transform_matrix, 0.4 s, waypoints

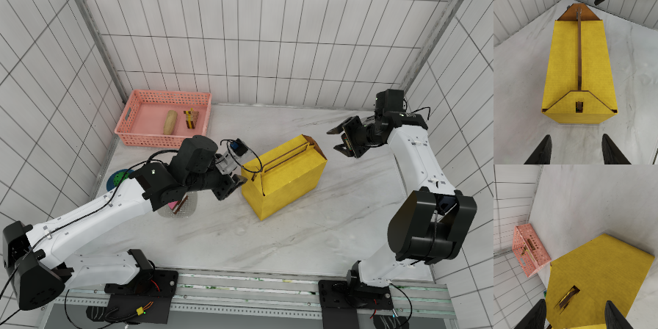R 395 -241 215, 44 51 -74, -54 -51 -67, 50. L 237 37 241, 48 -63 -61, -80 -60 -1, 49. Camera -145 0 856, 56 3 -83, 5 -100 1
right matrix: 0.718 -0.540 0.439 0.395 -0.694 -0.513 0.505 -0.241 -0.047 -0.668 -0.743 0.215; gripper: 0.050
left matrix: 0.361 -0.800 0.479 0.237 -0.493 -0.599 -0.630 0.037 0.792 -0.009 -0.611 0.241; gripper: 0.049

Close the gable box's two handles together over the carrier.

right matrix: 0.723 -0.489 0.488 0.413 -0.691 -0.518 0.504 -0.252 0.006 -0.702 -0.712 0.235
left matrix: 0.377 -0.811 0.446 0.222 -0.527 -0.585 -0.617 0.052 0.761 -0.002 -0.648 0.232; gripper: 0.050
